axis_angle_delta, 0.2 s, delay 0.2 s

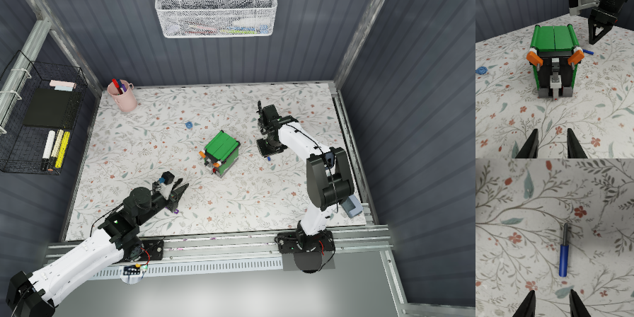R 340 -197 69, 19 6 -98, 28 -96 0, 32. L 194 120 134, 68 -64 -35, -69 -73 -1, 26. Camera -146 -48 965, 46 -3 -89, -5 -100 0

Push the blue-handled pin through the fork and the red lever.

right position: -0.8 -1.0 -1.6; rotation: -0.28 0.88 -0.39 5.3; gripper: 3.3
left position: 0.0 0.0 0.0; rotation: 0.26 -0.91 -0.31 0.1; gripper: 2.7
